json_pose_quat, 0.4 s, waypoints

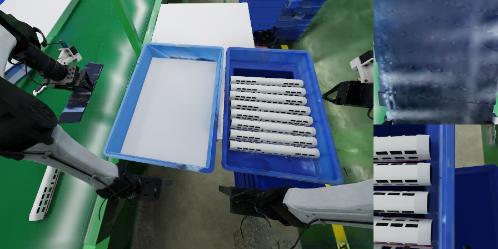R 360 -435 116, 47 7 -88, -1 -100 -8, 44. L 327 463 129, 12 0 -99, 7 -100 1, 70. Camera 52 4 536, 36 10 -93, 11 -99 -6
{"right": {"position": [0.360, -0.435, 0.116], "rotation": [0.037, -0.969, 0.014, -0.243], "gripper": 0.044}, "left": {"position": [0.327, 0.463, 0.129], "rotation": [0.004, 0.997, 0.036, 0.062], "gripper": 0.070}}

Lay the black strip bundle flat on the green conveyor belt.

{"right": {"gripper": 0.045}, "left": {"position": [0.334, 0.481, 0.072], "rotation": [-0.002, 0.997, 0.019, 0.081], "gripper": 0.065}}
